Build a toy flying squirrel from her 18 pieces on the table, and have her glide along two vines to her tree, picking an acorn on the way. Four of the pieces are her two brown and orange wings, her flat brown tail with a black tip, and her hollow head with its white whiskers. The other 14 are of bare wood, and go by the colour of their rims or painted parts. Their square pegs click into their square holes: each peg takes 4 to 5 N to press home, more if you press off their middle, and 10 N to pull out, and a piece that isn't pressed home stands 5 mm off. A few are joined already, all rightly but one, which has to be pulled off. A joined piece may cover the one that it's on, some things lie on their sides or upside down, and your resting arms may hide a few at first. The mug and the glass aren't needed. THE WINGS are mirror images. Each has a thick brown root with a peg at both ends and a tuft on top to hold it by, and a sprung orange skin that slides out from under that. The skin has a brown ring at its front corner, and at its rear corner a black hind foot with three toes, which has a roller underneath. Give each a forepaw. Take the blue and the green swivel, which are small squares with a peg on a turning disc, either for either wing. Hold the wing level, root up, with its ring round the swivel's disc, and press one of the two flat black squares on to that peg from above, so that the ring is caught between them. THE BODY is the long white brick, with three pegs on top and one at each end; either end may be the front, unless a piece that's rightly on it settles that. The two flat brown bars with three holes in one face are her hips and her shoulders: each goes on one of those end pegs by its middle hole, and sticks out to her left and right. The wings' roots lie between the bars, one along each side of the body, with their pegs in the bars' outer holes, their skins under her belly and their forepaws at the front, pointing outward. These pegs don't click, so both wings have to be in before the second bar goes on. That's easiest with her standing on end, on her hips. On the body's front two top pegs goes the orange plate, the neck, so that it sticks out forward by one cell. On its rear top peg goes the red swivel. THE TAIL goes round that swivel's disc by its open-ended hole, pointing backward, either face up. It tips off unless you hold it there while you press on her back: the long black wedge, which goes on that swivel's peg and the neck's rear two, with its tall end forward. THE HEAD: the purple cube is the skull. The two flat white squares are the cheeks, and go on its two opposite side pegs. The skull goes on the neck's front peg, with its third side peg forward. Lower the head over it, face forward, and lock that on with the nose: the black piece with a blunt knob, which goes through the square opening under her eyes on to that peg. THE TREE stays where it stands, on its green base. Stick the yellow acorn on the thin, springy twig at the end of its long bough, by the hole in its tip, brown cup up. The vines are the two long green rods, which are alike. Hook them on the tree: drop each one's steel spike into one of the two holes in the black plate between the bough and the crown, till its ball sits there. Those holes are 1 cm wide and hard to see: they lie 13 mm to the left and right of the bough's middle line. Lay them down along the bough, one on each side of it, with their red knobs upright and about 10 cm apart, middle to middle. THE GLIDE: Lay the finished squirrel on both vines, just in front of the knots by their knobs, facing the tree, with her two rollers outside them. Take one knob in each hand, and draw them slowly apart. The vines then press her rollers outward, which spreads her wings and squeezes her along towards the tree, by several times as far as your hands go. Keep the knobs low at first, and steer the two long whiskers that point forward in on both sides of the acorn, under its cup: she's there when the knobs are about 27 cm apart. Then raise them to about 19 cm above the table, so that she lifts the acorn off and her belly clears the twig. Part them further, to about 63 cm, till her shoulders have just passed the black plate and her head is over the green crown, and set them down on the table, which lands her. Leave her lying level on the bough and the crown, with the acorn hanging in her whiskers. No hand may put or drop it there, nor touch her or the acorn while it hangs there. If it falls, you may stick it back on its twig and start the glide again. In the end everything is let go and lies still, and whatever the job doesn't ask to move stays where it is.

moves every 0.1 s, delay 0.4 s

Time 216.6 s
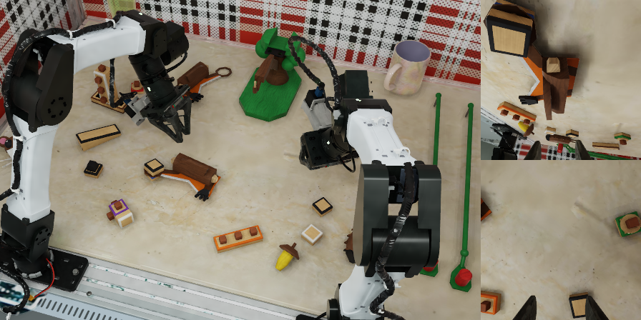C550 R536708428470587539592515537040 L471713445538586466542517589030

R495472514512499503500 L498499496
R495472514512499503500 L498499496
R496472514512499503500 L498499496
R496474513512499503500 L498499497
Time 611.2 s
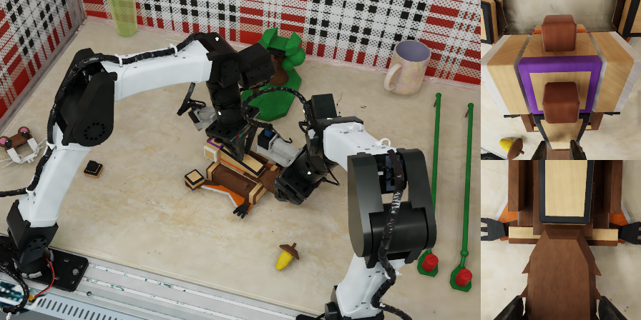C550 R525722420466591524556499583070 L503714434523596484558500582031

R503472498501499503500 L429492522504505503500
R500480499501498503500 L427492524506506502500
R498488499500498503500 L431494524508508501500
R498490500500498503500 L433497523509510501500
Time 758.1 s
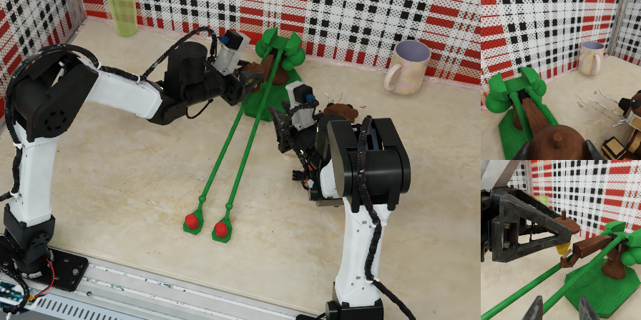C550 R520700459447500585585500553030 L510694479577521561562498422045

L500489503503499498490
L499489503503499498490
L499489503503499498490
L500489503503499498490
L500489503503499498490
L499489503503499498490
L500489503503499498490
L500489503503499498490
L499489503503499498490
L500489503503499498490
L500490503503499498490
L500490503503499498490
L499492503503499497490
L499494503503500498490
L499495503503499498490
L499497503
L499499503
L499500503
L499500504
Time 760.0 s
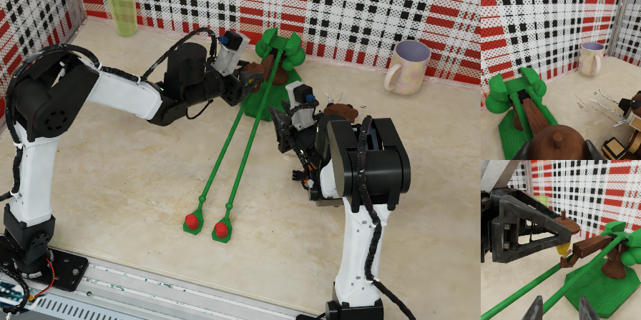C550 R520700459447500585585500553030 L510694479577520561562498422045

L499500504
L499501504
L499500504
L499500504
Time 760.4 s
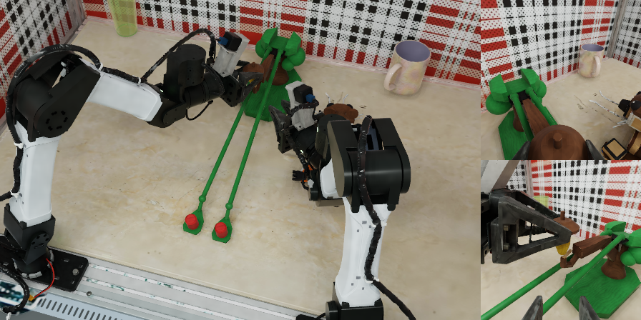C550 R520700459447500585585500553030 L510694479577519561562498422045

L499501504
L499500504
L499500504
L499501504
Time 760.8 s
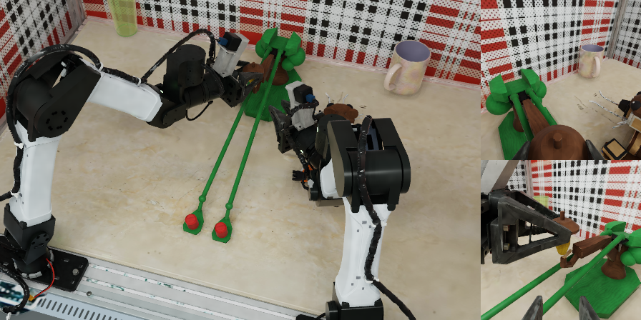C550 R520700459447500585585500553030 L510694479577518561562498422045

L499500504
L499498504
L499497503
L499492502
L499487502500500500490
L500483501
L500480500
L499479500
L499478500
L499478500
L500477501
L500477501
L500476501
L500476501
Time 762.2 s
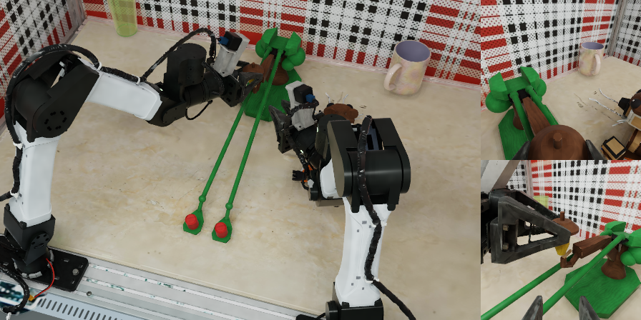C550 R520700459447500585585500553030 L509694479577521561562498422045

L500476501
L500476501502500498490
L500476501502500498490
L500477501503500497490
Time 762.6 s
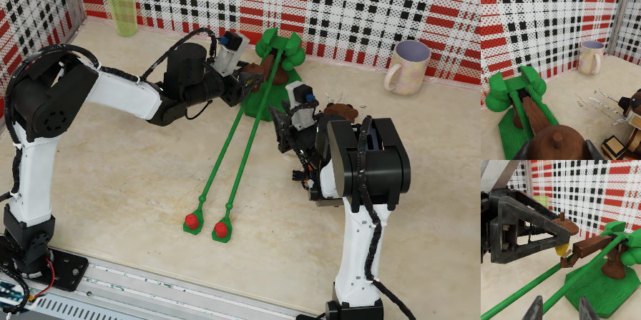C550 R520700459447500585585500553030 L509695479577521561562498422045

L500477501503500497490
L500477501503500497490
L500477501503500497490
L501477502504499496490
L501477502504500496490
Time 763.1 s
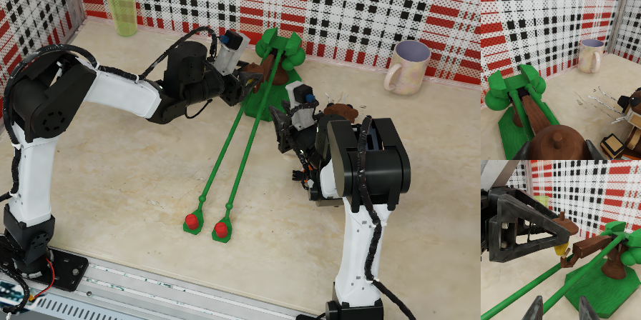C550 R520700459447500585585500553030 L509694479577523560562498422045

L501477502504500496490
L501477502504500496490
L501477502504500496490
L501477502504500496490
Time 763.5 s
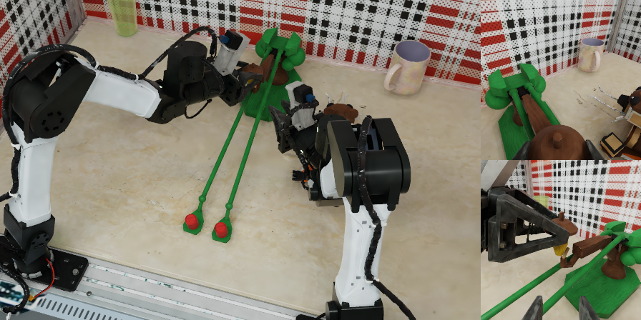C550 R520700459447500585585500553030 L509695478576524560562498422045

L501477502504499496490
L501477502504499496490
L501478502504500496490
L501478502504500496490
L501478502504499496490
L501477502504500496490
L501477502504500495490
L501476502505500495490
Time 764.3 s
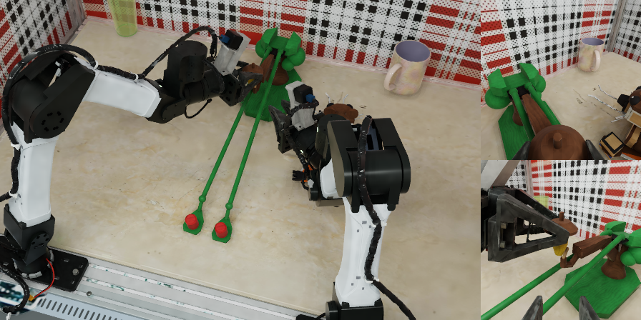C550 R520700459447500585585500553030 L509695478576524560562498422045

L501474502505499495490
L501471502505500495490
L501467502505500495490
L501465502505499495490
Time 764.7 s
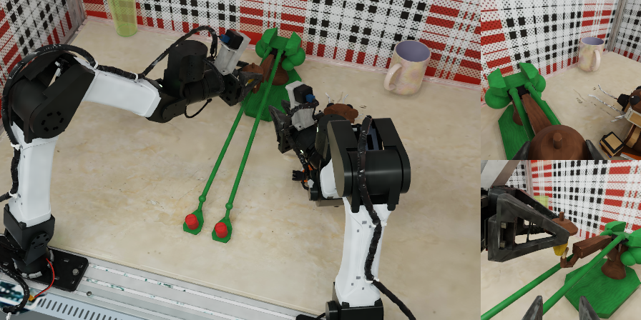C550 R520700459447500585585500553030 L509695478576524560562498422045

L501465502505499495490
L501468502505500495490
L501473502505500495490
L500476502505499495490
L500477501504499496490
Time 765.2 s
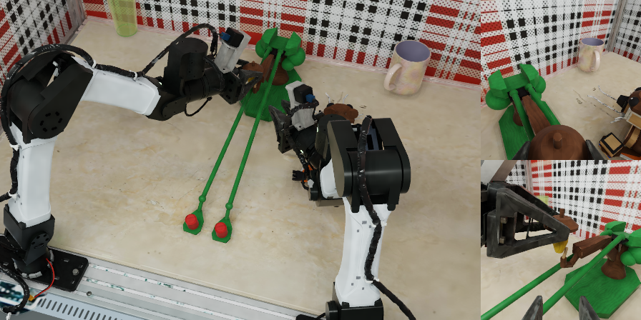C550 R520700459447500585585500553030 L509693478576525560562498422045

L500477501504500496490
L500477501504500496490
L500476501505499495490
L500476501505499495490
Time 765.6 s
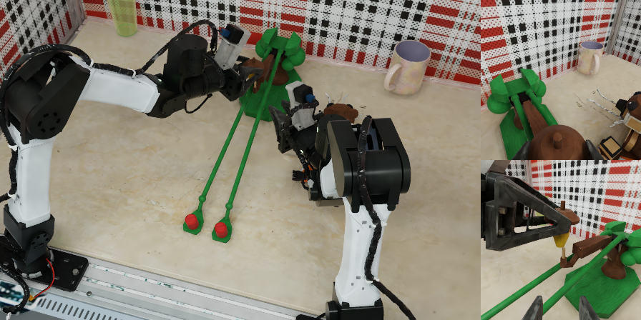C550 R520700459447500585585500553030 L509691479576524560562498422045

L500476501505499495490
L500476501505500495490
L500476501505500495490
L500476501505500495490
L500476501505499495490
L500476501505499495490
L500476501505499495490
L500476501505500495490
L500476501505500495490
L500478501504500495490
L501480502504499496490
L501482502504499496490
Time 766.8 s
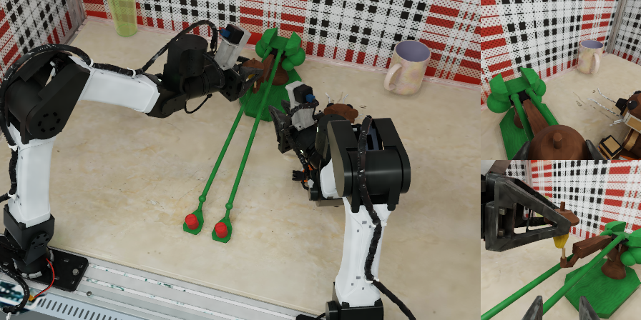C550 R520700459447500585585500553030 L509691479576524560562498422045

L501482502504500496490
L501482502504500496490
L501482502504500496490
L501482502504499496490
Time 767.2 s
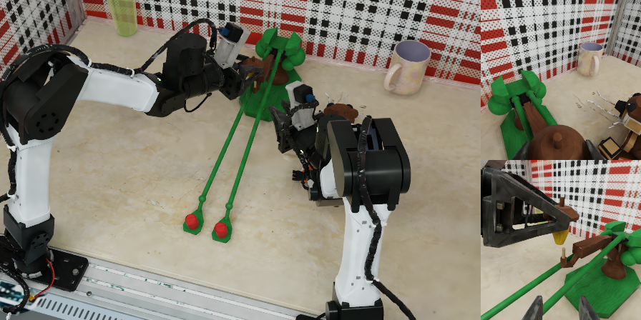C550 R520700459447500585585500553030 L509690478576524560562498422045

L501482502504500496490
L502482500505499495490
L503482499505499495490
L504482498506499494490
L504483497506499494490
L503484498506499494490
L502487498505499495490
L501490498504499496490
L501492499503499497490
L500493499503499497490
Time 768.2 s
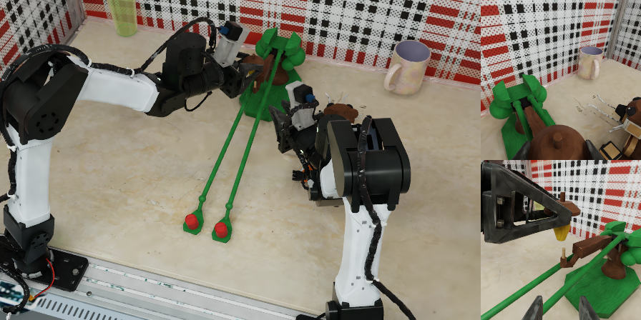C550 R520700459447500585585500553030 L510688479577521561562498422045

L500494498503499497490
L501494498503499497490
L500494498503499497490
L500495498502499497490
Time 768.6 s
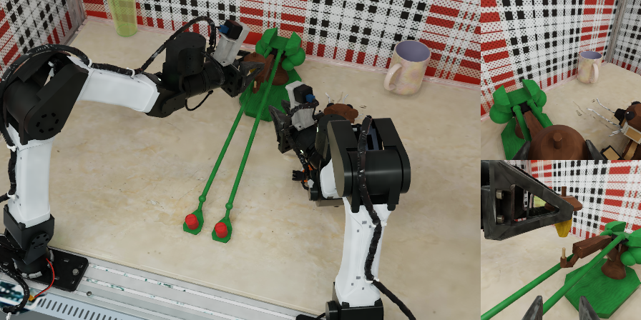C550 R520700459447500585585500553030 L510687479577519561562499422045

L500495498502499498490
L500495498502499498490
L500496498502499498490
L500496498502499498490
L500495498502499498490
L500495498502499498490
L500495498502499498490
L500495498502499498490
L500495498502499498490
L500496498502499498490
L500496498
L500496499
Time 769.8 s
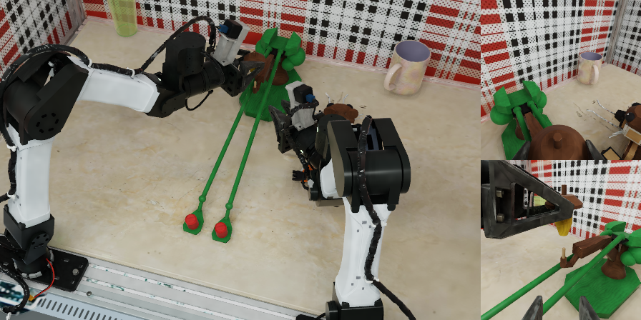C550 R520700459447500585585500553030 L510686479577518561563499422045

L500496500
L500497500
L500497500
L500497500
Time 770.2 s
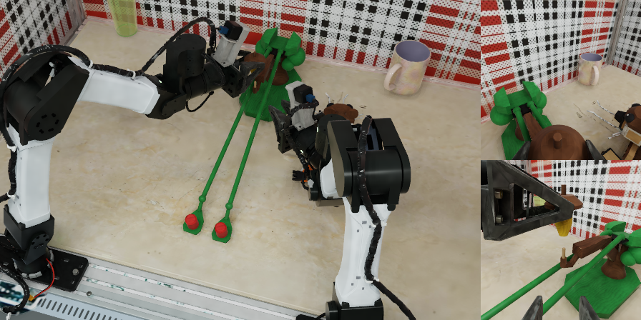C550 R520700459447500585585500553030 L510686478577517562563499422045

L500498500
L500500500
L500503500
L500508499
L500511499
L500514500
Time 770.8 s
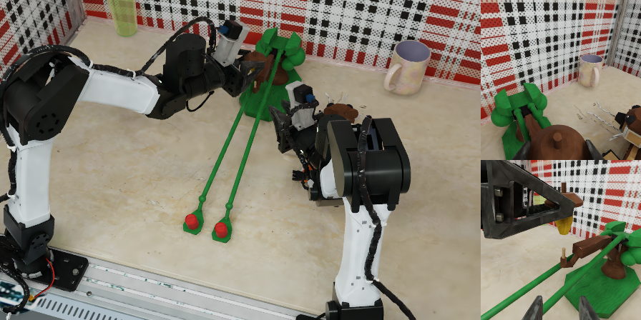C550 R520700459447500585585500553030 L510686478577516562563499423045

L501513501
L501515501
L502518501
L501520502
